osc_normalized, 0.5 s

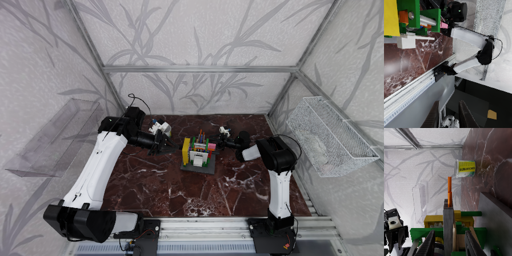R 431 -62 114, 28 96 -1, -1 0 -100, 38. L 236 128 328, -1 -87 -49, 0 -49 87, 23. Camera -51 61 800, 64 -1 -77, -1 -100 0

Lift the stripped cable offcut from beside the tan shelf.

[-0.001, -0.002, 0.002, 0.000, 0.000, 0.000, 0.19, 0.001, 0.007, -0.012, 0.005, 0.013, 0.006, 0.52]
